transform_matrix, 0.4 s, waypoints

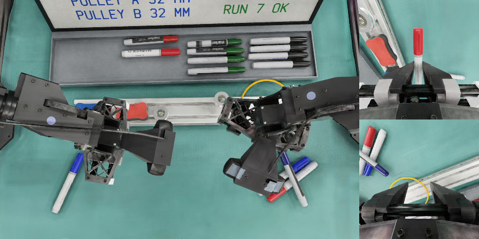R -38 -137 95, 0 7 -100, 36 93 6, 46. L -61 138 74, 1 5 -100, -99 17 0, 13. Camera -130 1 681, 20 0 -98, 0 -100 -1
right matrix: -0.935 0.355 -0.004 -0.038 0.354 0.933 0.066 -0.137 0.028 0.061 -0.998 0.095; gripper: 0.046
left matrix: -0.172 -0.985 0.011 -0.061 -0.984 0.172 0.048 0.138 -0.049 -0.002 -0.999 0.074; gripper: 0.013

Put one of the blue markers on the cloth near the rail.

right matrix: -0.989 0.148 -0.026 -0.079 0.147 0.988 0.043 -0.175 0.032 0.038 -0.999 0.097
left matrix: -0.172 -0.985 0.011 -0.063 -0.985 0.173 0.021 0.132 -0.022 -0.008 -1.000 0.083; gripper: 0.000
